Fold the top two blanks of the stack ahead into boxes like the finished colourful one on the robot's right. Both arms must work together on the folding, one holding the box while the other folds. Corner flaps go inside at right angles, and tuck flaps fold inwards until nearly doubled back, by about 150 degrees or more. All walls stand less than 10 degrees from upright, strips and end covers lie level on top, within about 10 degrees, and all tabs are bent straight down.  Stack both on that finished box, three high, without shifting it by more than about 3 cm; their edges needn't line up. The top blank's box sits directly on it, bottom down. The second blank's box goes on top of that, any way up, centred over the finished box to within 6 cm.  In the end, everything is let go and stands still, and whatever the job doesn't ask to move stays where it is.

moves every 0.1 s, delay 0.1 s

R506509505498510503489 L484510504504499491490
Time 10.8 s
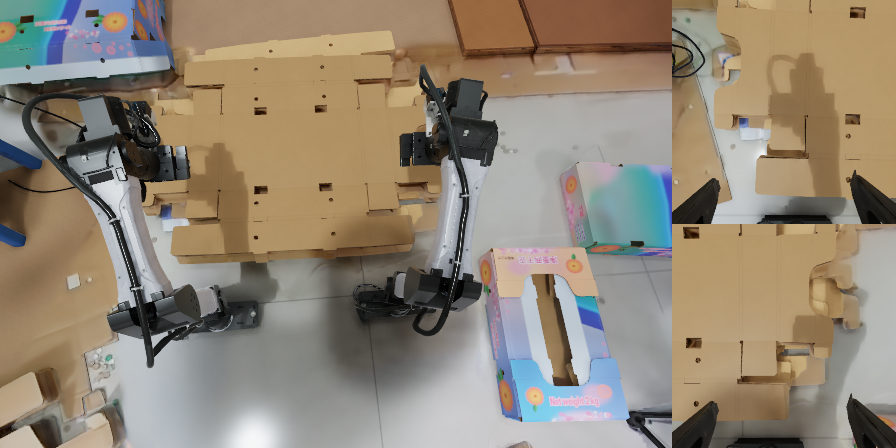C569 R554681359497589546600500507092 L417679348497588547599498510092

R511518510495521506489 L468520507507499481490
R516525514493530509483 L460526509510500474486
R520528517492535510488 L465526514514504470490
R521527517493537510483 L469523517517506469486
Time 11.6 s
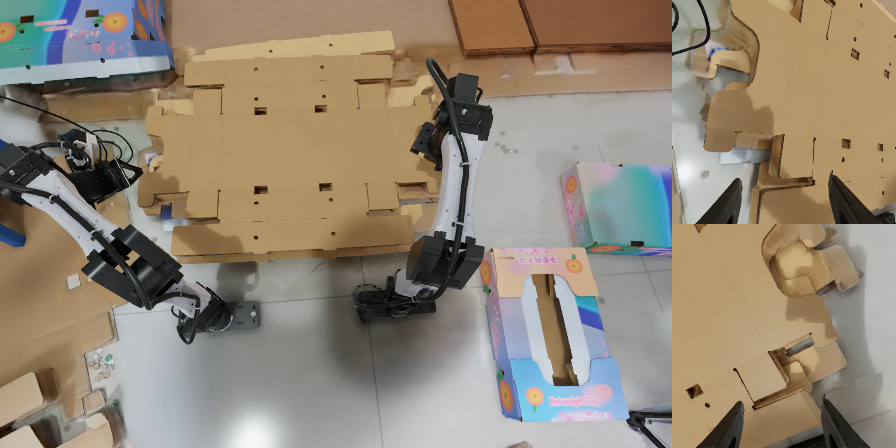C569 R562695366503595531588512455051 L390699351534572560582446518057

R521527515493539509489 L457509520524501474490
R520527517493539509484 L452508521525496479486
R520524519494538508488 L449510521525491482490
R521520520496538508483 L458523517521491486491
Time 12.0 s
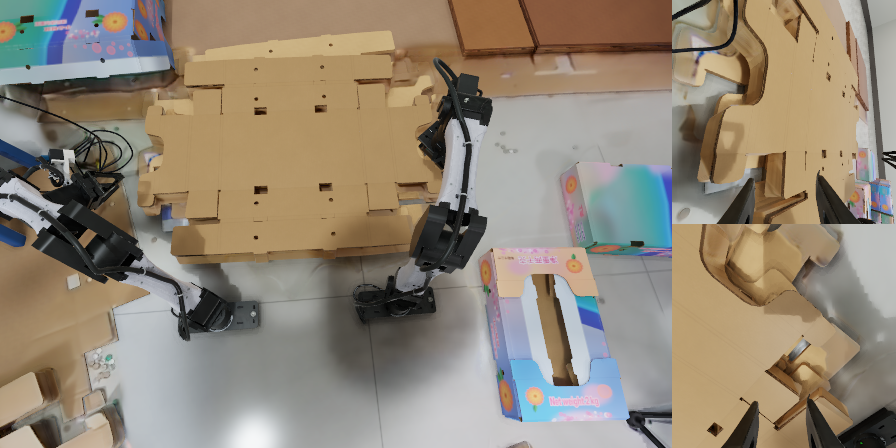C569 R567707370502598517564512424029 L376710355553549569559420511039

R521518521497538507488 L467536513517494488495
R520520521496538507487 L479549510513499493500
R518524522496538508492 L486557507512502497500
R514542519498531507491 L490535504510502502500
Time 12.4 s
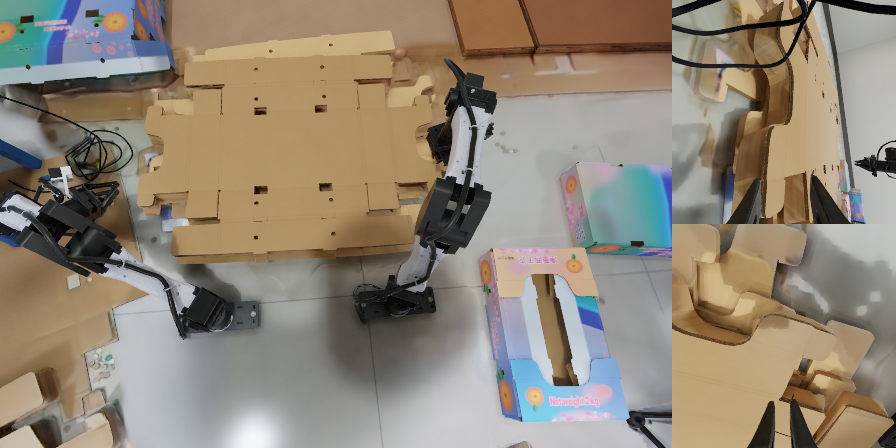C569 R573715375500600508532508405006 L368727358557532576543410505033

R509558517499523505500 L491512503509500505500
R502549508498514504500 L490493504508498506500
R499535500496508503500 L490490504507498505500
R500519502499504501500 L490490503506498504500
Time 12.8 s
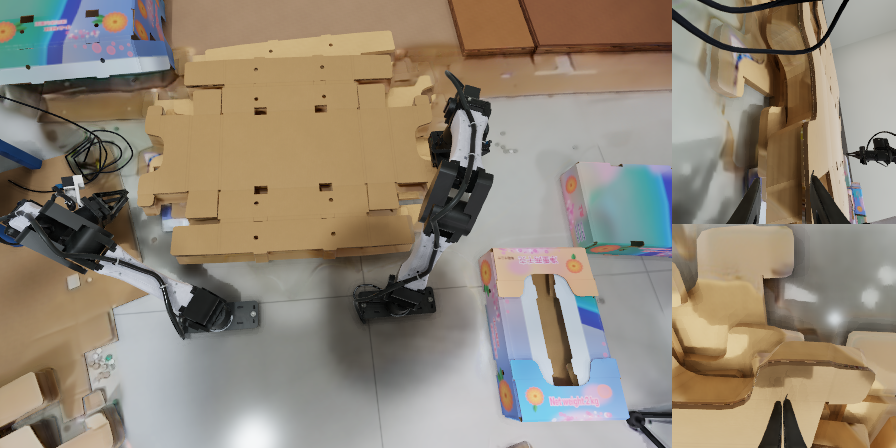C569 R576731379498600506510506401000 L368735358559529575543410501032

R501514504 L490490503506498504500
R500516503 L492493502504498502500
R500518502 L495496501
R500515501 L498498501
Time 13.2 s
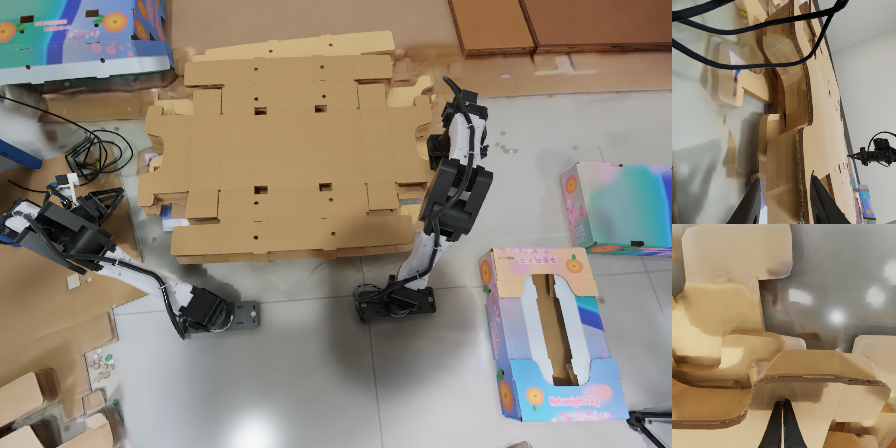C569 R576734380498600507508507401000 L366733359557527577546411497032

R500515501
R500515501
R500515501
R500515501
R500515501
R500515501
R500515501
R500515501
R500515501
R500515501
R500515501
R500515501
R500515501
R500515501
R500503500
R500492499
R509491501
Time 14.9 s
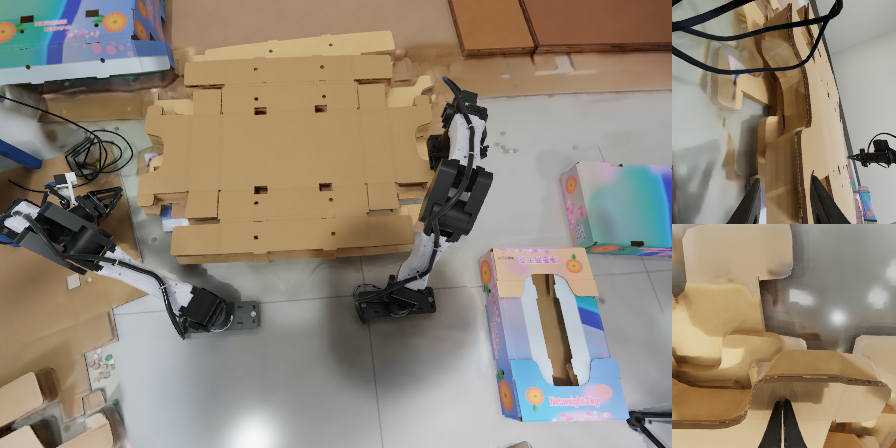C569 R576734379498600507508507401000 L366732359557527578546411497032

R516491505
R521494508
R517497506
R512501506
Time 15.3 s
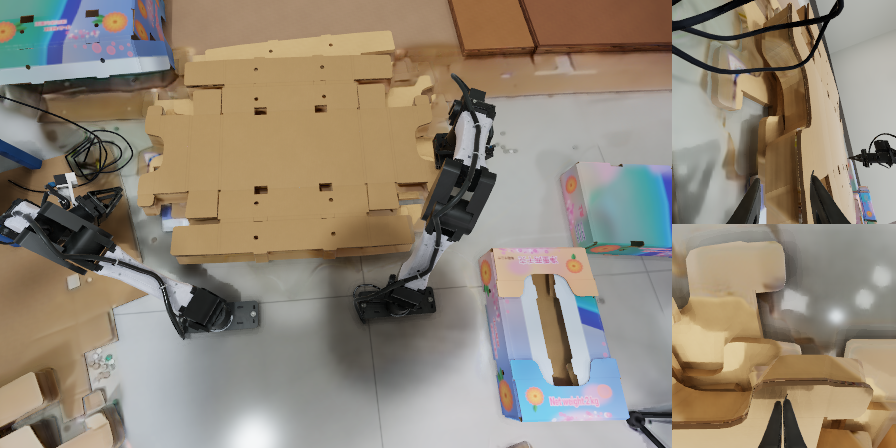C569 R580732379497600506506506400000 L366732359557527578546411497032

R510503507
R509504506
R509505506
R510505507
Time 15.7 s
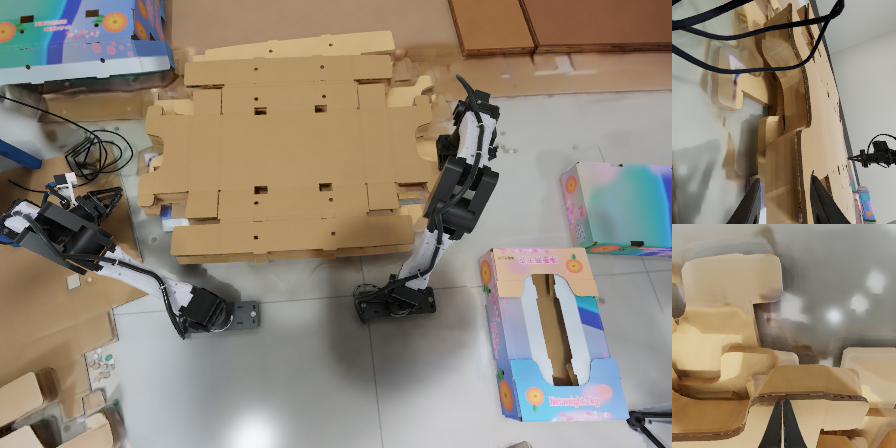C569 R582733379497600505506505400000 L366732359557527578546411497032

R510505508
R508503508
R506502507
R506502507
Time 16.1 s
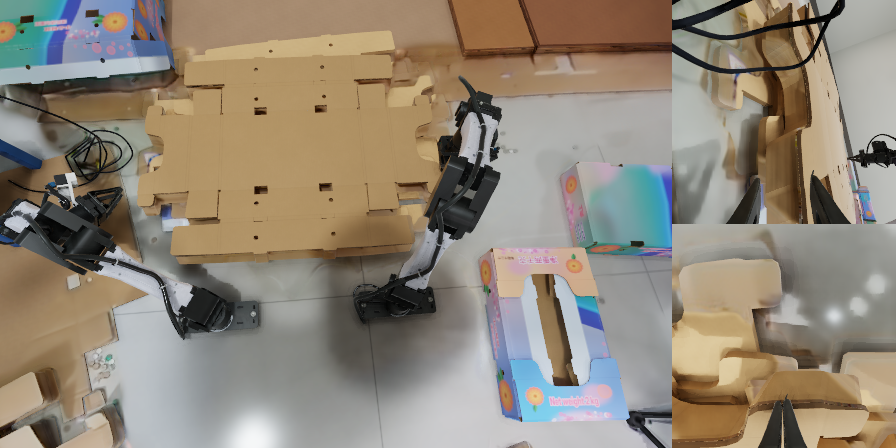C569 R583734379496600505507505400000 L366733359557527578546411497032

R506502507
R506502507
R506502507
R504501504
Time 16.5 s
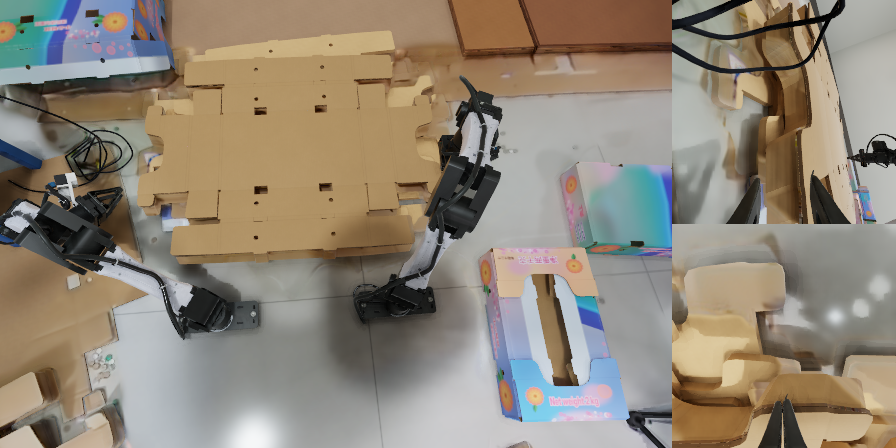C569 R584735380497600506507506400000 L366733359557527578546411497032

R501498502
R501496502
R500497501
R500498500
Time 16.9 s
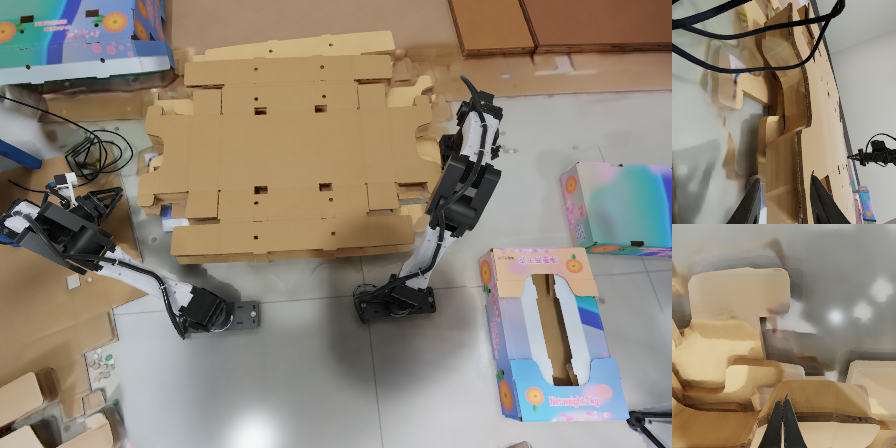C569 R584735381497600506507506400000 L366733359557527578546411497032

R500498500
hold
R500498500
R500498500
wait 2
R498497500
R496496499
R496496499
R498496499
R498496499
R498496499
R498496499
R498496499
R498496499
R498496499
R498496499
R498497500
R499498500
R499500499
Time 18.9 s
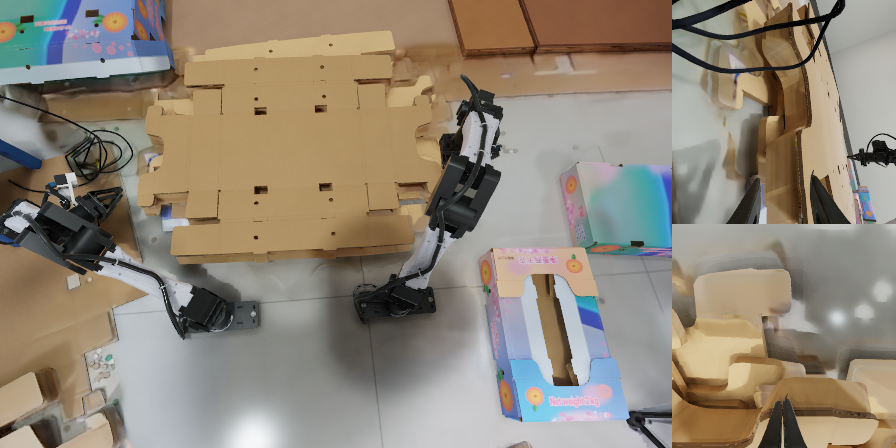C569 R584734381497600507507507400000 L366733359557527578546411497032

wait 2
R496502499
R493502499
R490503498
R489504496
R489505495
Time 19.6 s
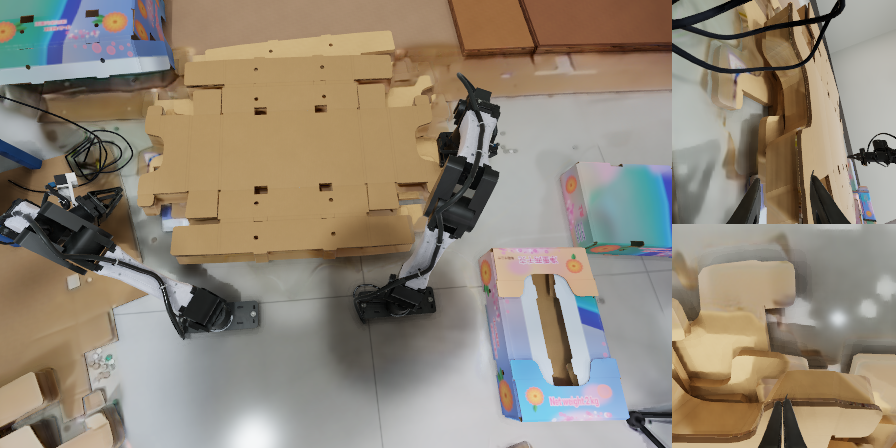C569 R582733381498600507507508401000 L366733359557527578546411497032

R489506495
R492505496
R493505497
R493505497
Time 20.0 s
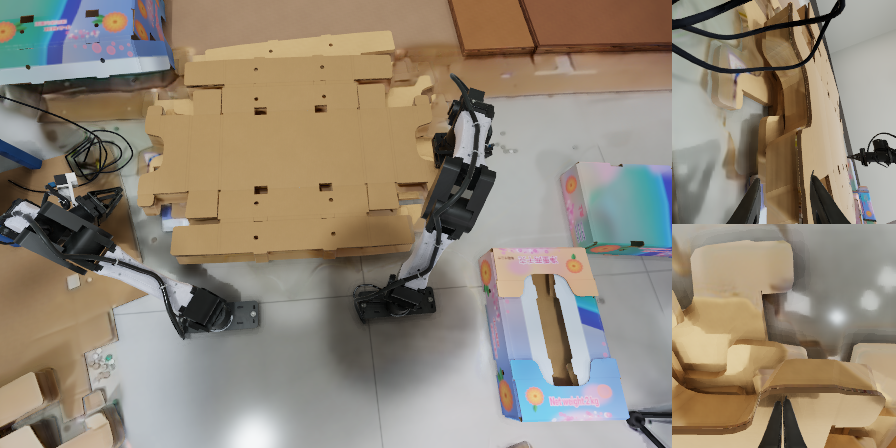C569 R579733381497600507507507401000 L366733359557527578546411497032

R494506496
R493506497
R493506497
R493505498
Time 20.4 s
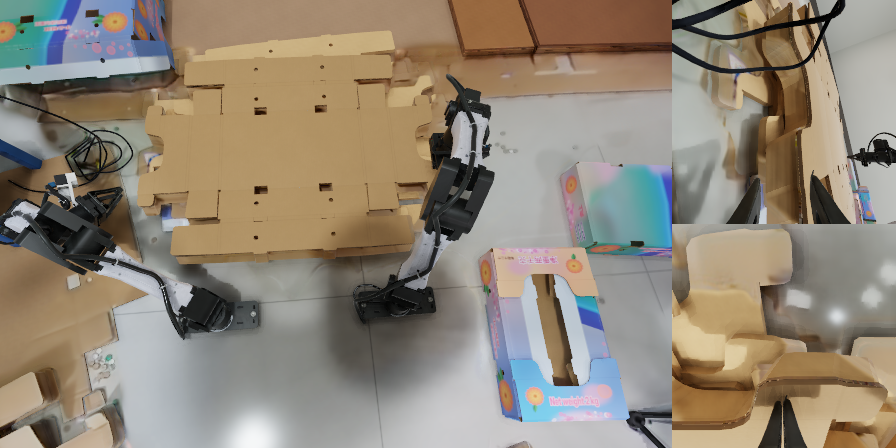C569 R577733380497600507507507400000 L366733359557527578546411497032

R496505498
R498505498
R499506497
R499506497
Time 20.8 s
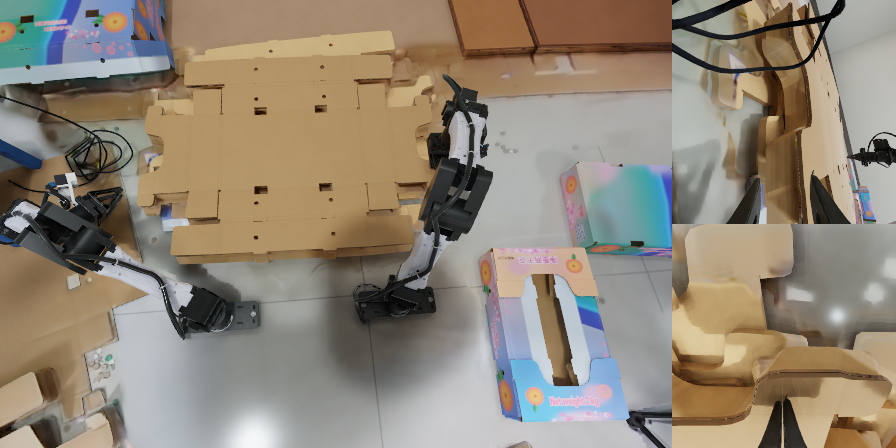C569 R576733380497600507507507400000 L366733359557527578546411497032

R499506498
R500505498
R500504498
R500503499
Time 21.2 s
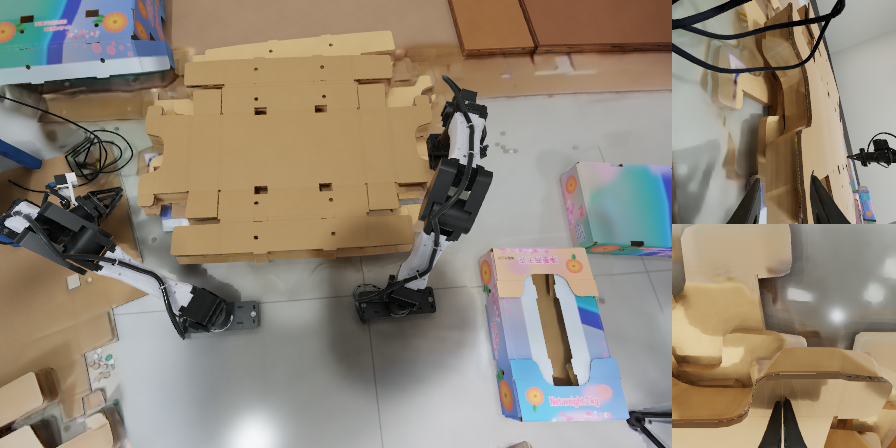C569 R576734380497600506507507400000 L366733359557527578546411497032

R500502499
R500502499
R500502499
R500502499
R500502499
R500502499
R500502499
R500502499
R500502499
R500502499
R505502500
R511502500
R514502501
R516502501
R518503502
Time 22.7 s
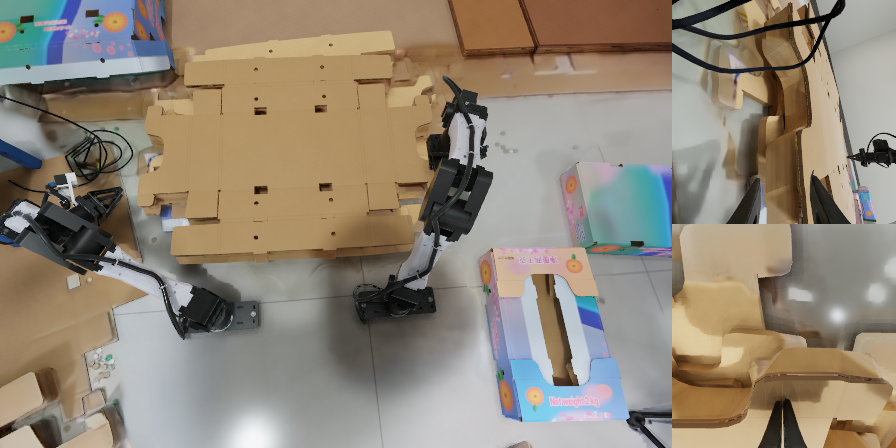C569 R576734380496600507507507401000 L366733359557527578546411497032

R518503502
R518503503
R518503504
R521503504
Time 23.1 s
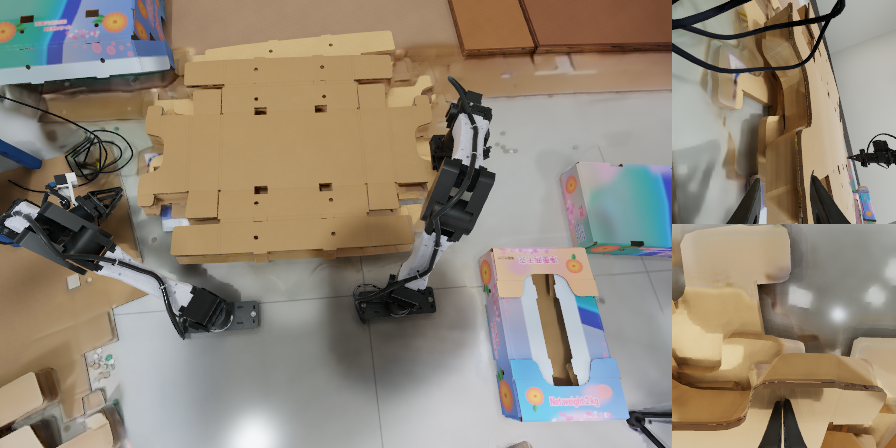C569 R577734380495600507508508401000 L366733359557527578546411497032

R520503504
R518503503
R516503503
R514503503
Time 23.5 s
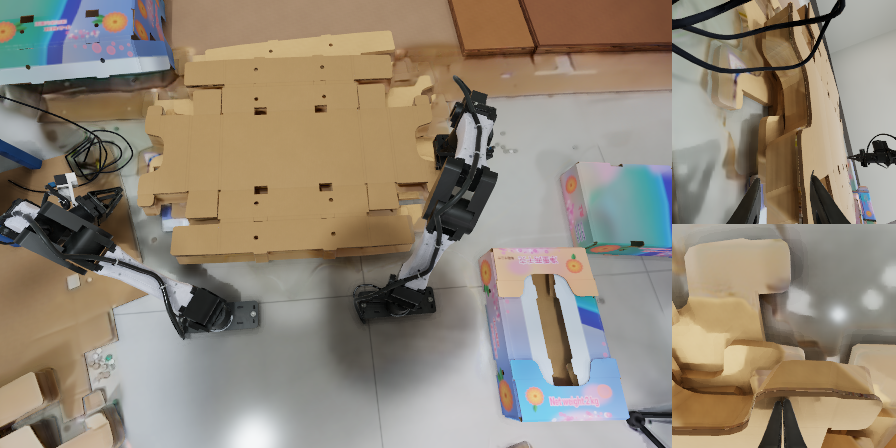C569 R580734380495600507507508401000 L366733359557527578546411497032

R512503503
R512503503
R512503503
R510503502
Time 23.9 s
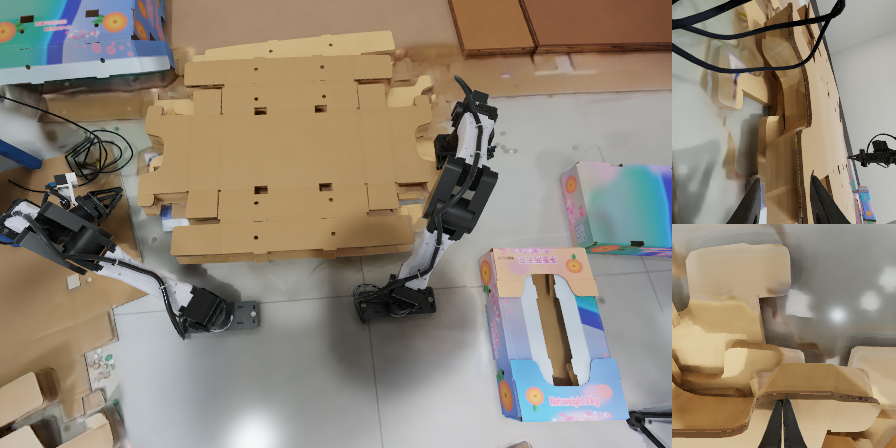C569 R580734380495600507508507401000 L366733359557527578546411497032

R508503501
R507503501
R506503501
R505503500
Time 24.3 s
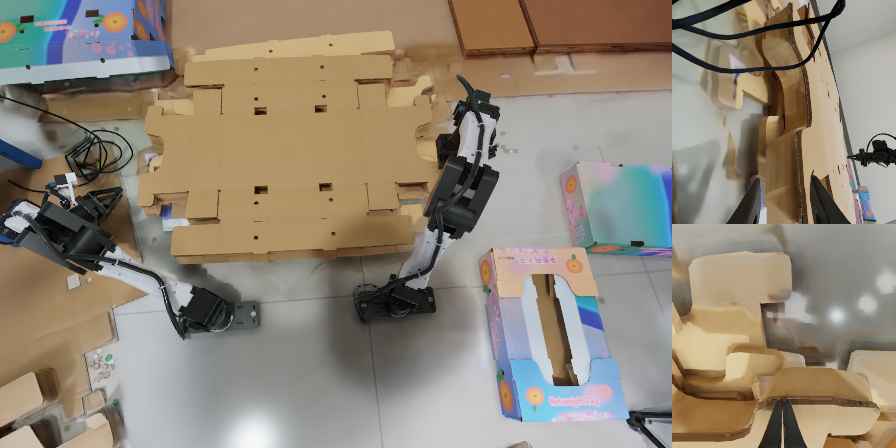C569 R582734380496600507508507401000 L366733359557527578546411497032

R504503500
R504503500
R504503500
R504503500
R504503500
R504502500
R504502500
R504503500
R504503500
R503503500
R506502500
R508502500
R508502500
R505502500
R495497502
